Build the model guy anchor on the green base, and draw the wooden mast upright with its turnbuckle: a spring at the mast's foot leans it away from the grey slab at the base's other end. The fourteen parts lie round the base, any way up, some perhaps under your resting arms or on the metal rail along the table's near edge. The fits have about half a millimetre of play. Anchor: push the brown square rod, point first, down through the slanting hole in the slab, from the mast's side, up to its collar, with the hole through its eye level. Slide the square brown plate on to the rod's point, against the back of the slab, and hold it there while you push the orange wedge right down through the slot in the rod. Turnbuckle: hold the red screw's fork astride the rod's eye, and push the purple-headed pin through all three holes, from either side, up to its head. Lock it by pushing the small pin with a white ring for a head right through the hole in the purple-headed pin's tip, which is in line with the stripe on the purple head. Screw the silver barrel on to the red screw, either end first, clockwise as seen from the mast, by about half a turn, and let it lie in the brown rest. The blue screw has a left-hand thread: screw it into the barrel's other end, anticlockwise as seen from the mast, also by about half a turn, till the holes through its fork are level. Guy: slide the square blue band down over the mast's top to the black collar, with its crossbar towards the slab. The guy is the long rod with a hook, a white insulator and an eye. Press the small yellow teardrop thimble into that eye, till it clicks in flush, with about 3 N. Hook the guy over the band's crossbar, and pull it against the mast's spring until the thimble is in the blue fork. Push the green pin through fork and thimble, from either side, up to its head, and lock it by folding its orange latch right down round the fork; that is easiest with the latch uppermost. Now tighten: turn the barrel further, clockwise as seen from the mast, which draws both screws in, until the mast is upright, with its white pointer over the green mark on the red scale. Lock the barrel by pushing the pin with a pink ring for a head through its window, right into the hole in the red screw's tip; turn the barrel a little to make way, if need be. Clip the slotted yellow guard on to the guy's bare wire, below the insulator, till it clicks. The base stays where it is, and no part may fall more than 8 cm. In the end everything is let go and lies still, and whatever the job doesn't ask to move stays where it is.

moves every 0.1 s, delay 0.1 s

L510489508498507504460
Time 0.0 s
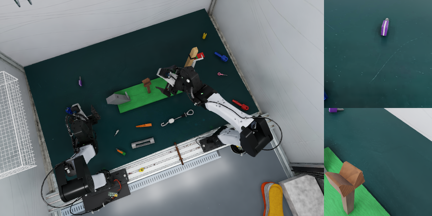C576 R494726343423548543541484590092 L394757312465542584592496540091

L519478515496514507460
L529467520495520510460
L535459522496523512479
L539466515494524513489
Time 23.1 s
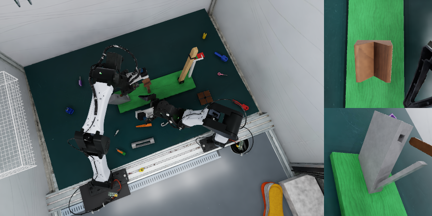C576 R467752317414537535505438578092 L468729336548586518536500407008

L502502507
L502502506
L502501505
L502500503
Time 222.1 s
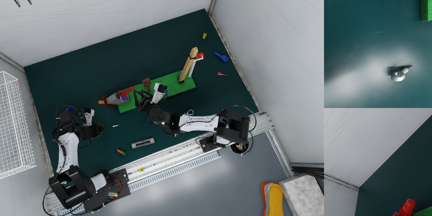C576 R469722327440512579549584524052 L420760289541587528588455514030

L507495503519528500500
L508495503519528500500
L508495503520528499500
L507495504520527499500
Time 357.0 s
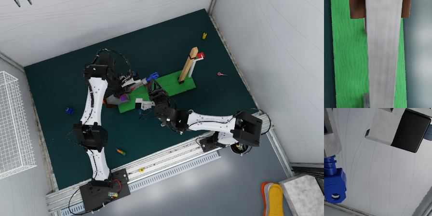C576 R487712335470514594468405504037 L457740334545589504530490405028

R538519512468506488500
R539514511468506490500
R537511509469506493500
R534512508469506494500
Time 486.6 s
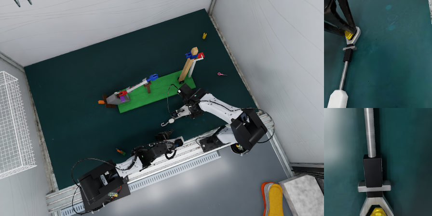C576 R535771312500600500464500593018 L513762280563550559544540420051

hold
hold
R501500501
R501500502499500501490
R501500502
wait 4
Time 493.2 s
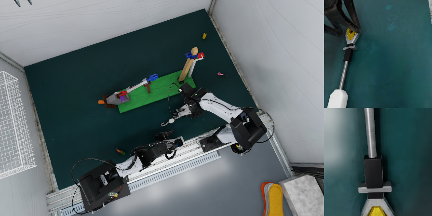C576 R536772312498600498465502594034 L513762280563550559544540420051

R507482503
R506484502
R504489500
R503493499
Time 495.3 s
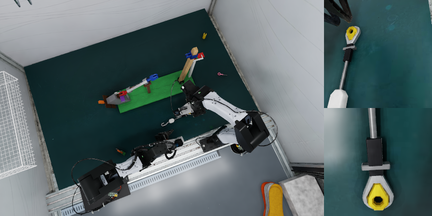C576 R538767313498600498465501594014 L513762280563550559544540420051

hold
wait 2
R499504499
R497506498
R496508498
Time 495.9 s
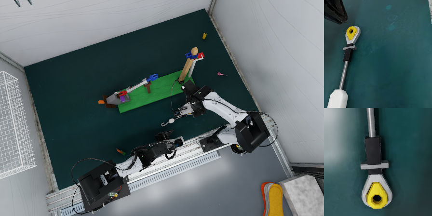C576 R538767313498600499465500594006 L513762280563550559544540420051

R496510497499500500500
R495513496
R495514495
R496513496
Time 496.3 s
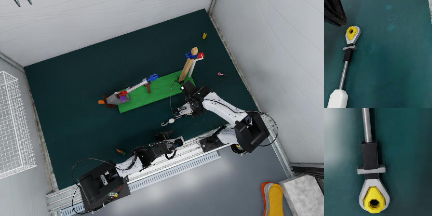C576 R536767313497600500465500594006 L513762280563550559544540420051

R498510497
R499508497
R500508496
R500508496
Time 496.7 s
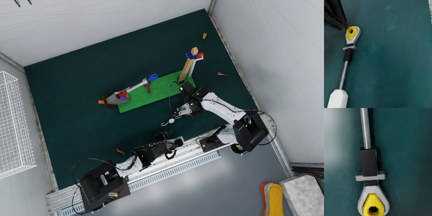C576 R536768313497600500465499594006 L513762280563550559544540420051

R500508496
R500508496
R500508496
R500508496
R500507496
R500507496
R500506496
R500505497
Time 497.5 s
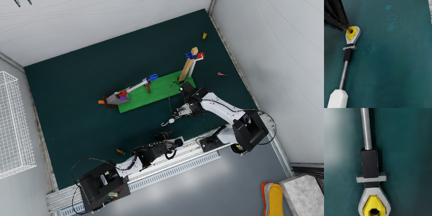C576 R536769313498600499466500594006 L513762280563550559544540420051

R500505497
R500505497
R500505497
R500505497
R500504497
R499502498
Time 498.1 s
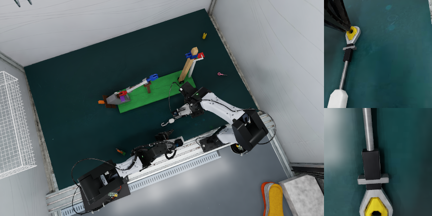C576 R536770312498600499466501594006 L513762280563550559544540420051

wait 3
R499503499
R499505499
R499507499
R499507500
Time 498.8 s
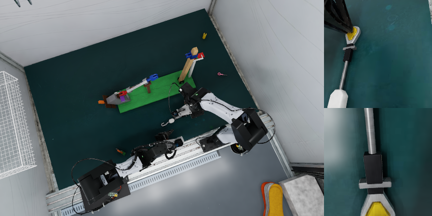C576 R536771312498600498466501594006 L513762280563550559544540420051

R500507498499499499500
R502508496
R504507495498500498500
R505509493497500498500
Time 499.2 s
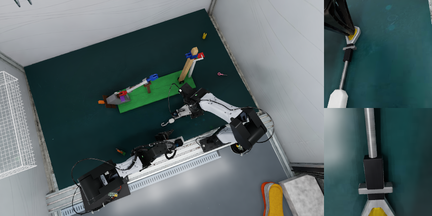C576 R536772312499600498465501594006 L513762280563550559544540420051

R505508493497500498500
R505508493497500498500
R505508493497500498500
R505508493497500498500
R505508493497500498500
R505508493497500498500
R505508493497500498500
R505508493497500498500
R504499495 L494499500496493499487
R503489497499500499500 L488499500492486498487
R501480498 L482498500488480497493
R500471501500500500500 L479495501487477496500
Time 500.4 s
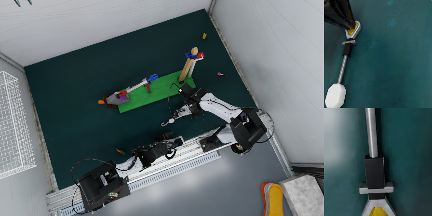C576 R536772312500600497465502594006 L512762280560552561549536420039

R498473503 L477492502487474495500
R499481502 L475493502487473495500
R502490498 L473495500486473496500
R502493498 L470496499486472497500
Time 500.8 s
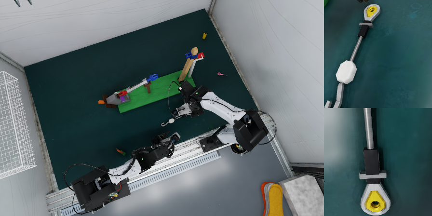C576 R535767312499600498465502594006 L507760280549557566567524429039

R501493500 L469495498486472497500
R500493500 L467495496486472497500
R500493501 L465495495486472497500
R500493501 L463495493486472497500
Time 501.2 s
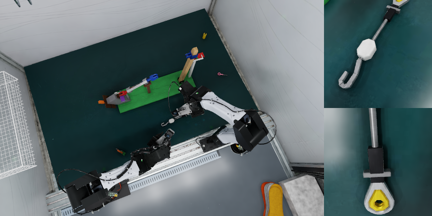C576 R536767312500600497465502594006 L501758279536564568583511445039

R500493501 L462495492486472498500
R500493501 L461495491486472498500
R500493501 L459495491487473499500
R499493502 L458496490487472499500
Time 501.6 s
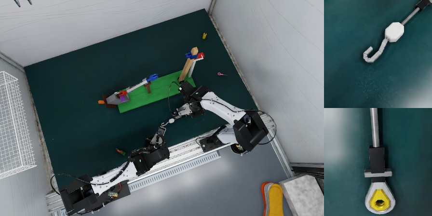C576 R536767312500600497465503594006 L493757277524572565594500466039

R499494502 L457496489487472500500
R499497502 L456496489487472500500
L454497489487472500500
L454497487487472500500
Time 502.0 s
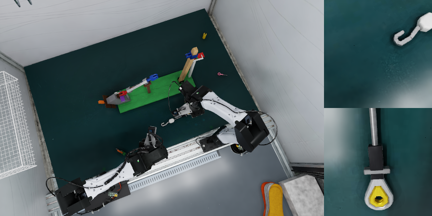C576 R536765312499600498465502594006 L484755275512579560599493490039

L456498485486472499500
L457499484486472499500
L458499482487472499500
L458499481487473500500
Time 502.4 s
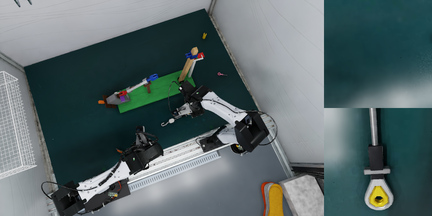C576 R536765312499600498465502594006 L474755272500586552598489517039

L460499480487473500500
L461499480487473500500
L462499478487472500500
L463499477488472501500
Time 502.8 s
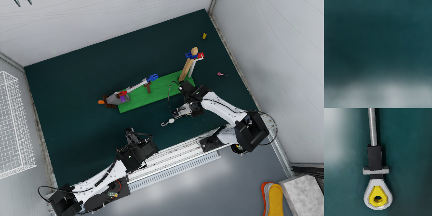C576 R536765312499600498465502594006 L465756269492591541590489543039

L463499476488472501500
L464499476488473501500
L471498480491480502500
L474498479491482503500
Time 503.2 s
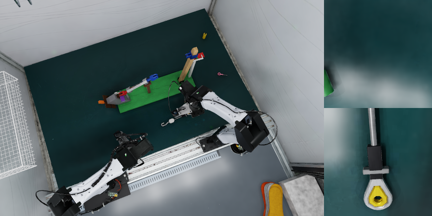C576 R536765312499600498465502594006 L458756265486595529575491565039

L475499479491483503500
L474499480492482503500
L477498483493486503500
L479498483493488504500
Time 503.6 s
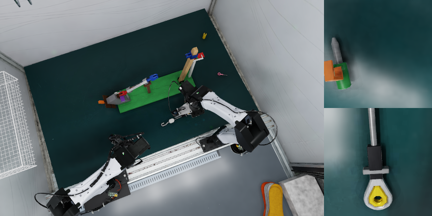C576 R536765312499600498465502594006 L454756262484596522564493577039

L479499482493489504500
L479499482493488505500
L479499483493490505500
L479499483493490505500
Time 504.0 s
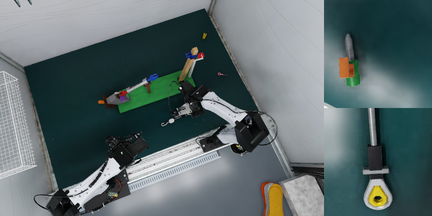C576 R536765312499600498465502594006 L453757260483597518556494583039

L479499483493490505500
L481499483493493505500
L482499484494495505500
L484499486495497505500
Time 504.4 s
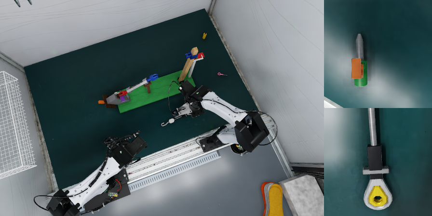C576 R536765312499600498465502594006 L451757259482597515550496586039

L484499486495497505500
L484499486495498505500
L484499486495498506500
L483499487495498506500
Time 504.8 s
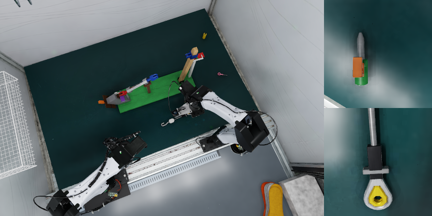C576 R536765312499600498465502594006 L451757259483597515549495587039

L483500487495498506500
L483500487495498506500
L483499487495499506500
L483500487495499506500
L483500487495499506500
L484499487495499506500
L483500487495499506500
L484500487495499506500
L484500487495499506500
L484500487495499506500
L483500487495499506500
L484500487495499506500
L485500487495499506500
L486500488495499505500
L486500489495499505500
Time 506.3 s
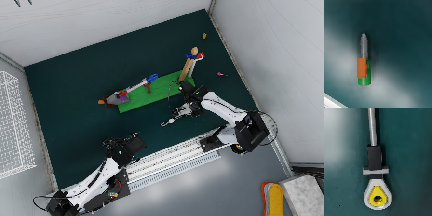C576 R536765312499600498465502594006 L451756259482597514549496587039

L487500489496499505500
L487500489496499505500
L487500489496499505500
L487500489496499505500
L487500489496499505500
L487500489496499505500
L488500489496499505500
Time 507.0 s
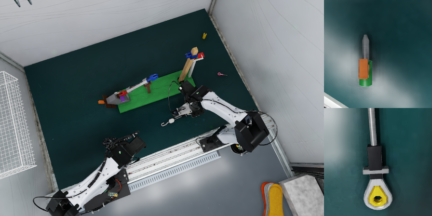C576 R536765312499600498465502594006 L450756258482597513548497587039

L489500490496499504500
L487501489496499505500
L485501488495499506500
L483501487495499506500
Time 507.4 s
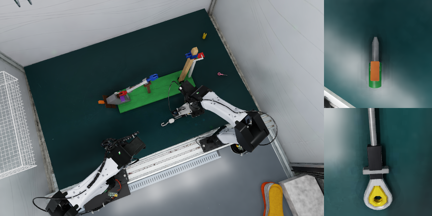C576 R536765312499600498465502594006 L448756256479597511548500588039

L486500490496499506500
L489500493497500504500
L492500495498500504500
L495500498499500502500
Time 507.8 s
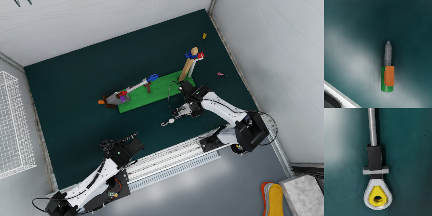C576 R536765312499600498465502594006 L446756255477597508547504588039

L498500500
L501500502501501500500
L503500504
L504500505502501499500
L504500505
L503500504
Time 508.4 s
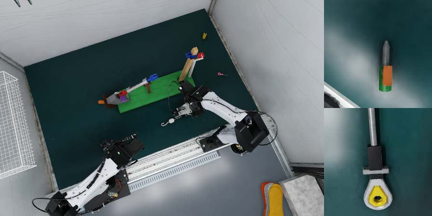C576 R536765312499600498465502594006 L447756255478597509547502588039

L502500503
L501500502
hold
hold
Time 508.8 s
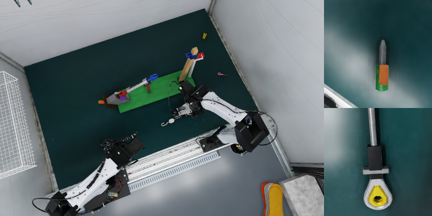C576 R536765312499600498465502594006 L447756256478597510547501588039

hold
L499511503
L499520504
L498525504
L497522504
L498518506
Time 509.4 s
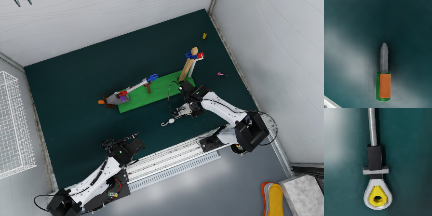C576 R536765312499600498465502594006 L447762256478597509547503588039

L499512505
L498511504
L497511503
L496512502
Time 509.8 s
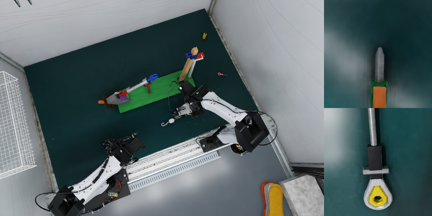C576 R536765312499600498465502594006 L447765257479597510547501588039

L496509501
L496508502
L496509502
L495511501
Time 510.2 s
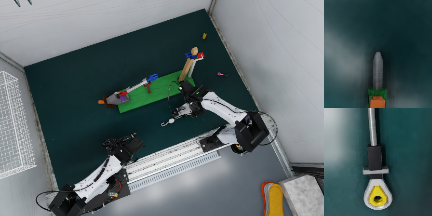C576 R536765312499600498465502594006 L447768258479597510547501588039

L495510500
L496507501
L497504501
L497503500
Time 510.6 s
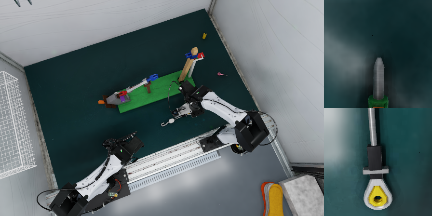C576 R536765312499600498465502594006 L446770258479597510547501588039

L496502499
L496502499
L496502499
L496502499
L496502499
L496502499
L496502499
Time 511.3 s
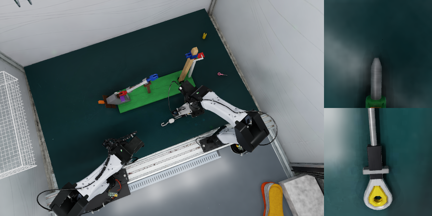C576 R536765312499600498465502594006 L446770258479597510548501588039

L497502499
L498501500
hold
hold
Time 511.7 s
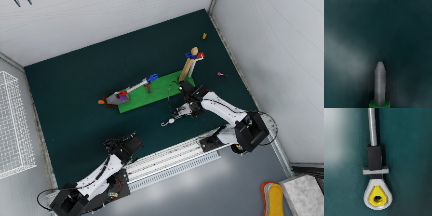C576 R536765312499600498465502594006 L445771258478597510548502588039

hold
L500500500500501500461
L500500500500501500461
L500500500500500500484
L500500500500500500487
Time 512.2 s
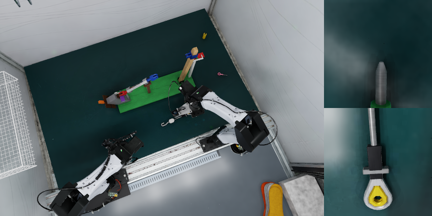C576 R536765312499600498465502594006 L445771258478597510549502587014

L500500500500500500487
L500500500500500500487
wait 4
R488492495499499505540 L500489499
R475484490497497510540 L500479499
R472481488497497511521 L500477500
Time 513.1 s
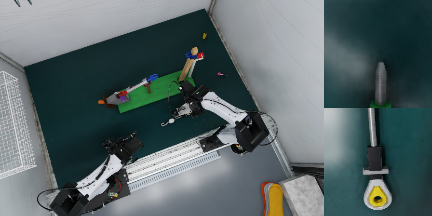C576 R535764312497600498465501594035 L445770257478597510549502587014

R476484488496498510500 L501478502
R485490489495500507500 L500484500
R490493490495500505500 L499488498
R490494491496500504500 L500488500
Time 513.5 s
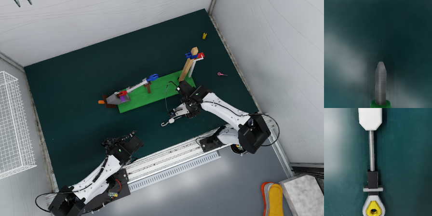C576 R528759310488599496461499592045 L445766258478597510548503587014

R491495493497500504500 L501489501
R492495494498500503500 L502490502
R492494494498500504500 L502491502
R490493494498500504500 L502492502
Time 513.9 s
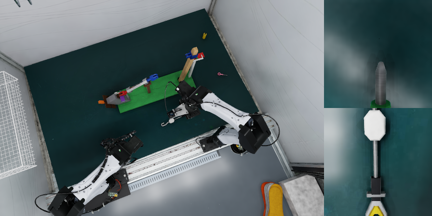C576 R526758308486599494460500592045 L445765257477597509548504587014

R492495495498500504500 L503492503
R494497496498501502500 L503492503
R496498497 L503492503
R496498497 L503492503
